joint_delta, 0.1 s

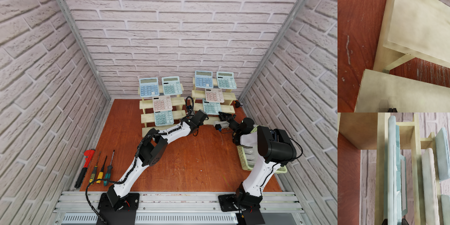R joints -17 116 46 67 -45 -90, 483 -291 131, 84 54 -4, 6 -1 100, 11. L joints -49 140 116 -19 -24 -53, 471 -128 79, 74 -24 -63, 7 -91 41, 0. Camera -48 60 799, 63 0 -78, 0 -100 1

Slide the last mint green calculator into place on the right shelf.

R490524495551490496489 L499512494467505501500
